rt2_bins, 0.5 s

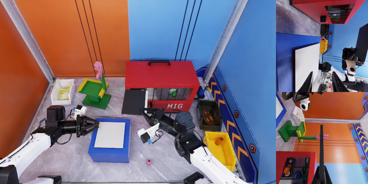R 264 -84 293, 57 82 1, -4 2 100, 6. L 256 135 184, 24 -93 -27, 6 -26 96, 34. Camera -127 -58 873, 65 -1 -76, -1 -100 0

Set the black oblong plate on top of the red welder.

0 170 116 148 127 133 94 255 129 149 120 112 125 144 161
